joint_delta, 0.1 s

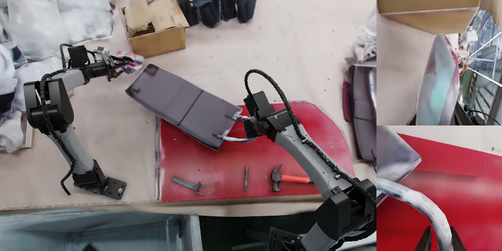R joints 40 112 94 -56 14 10, 359 -135 113, 36 -1 -93, 44 -88 18, 24. L joints 25 118 74 0 64 -50, 487 448 118, 67 -68 -30, 23 -20 95, 32. Camera 1 5 884, 35 13 -93, 29 -96 -2

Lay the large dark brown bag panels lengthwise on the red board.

R503492501517497499476 L510482501510494496483
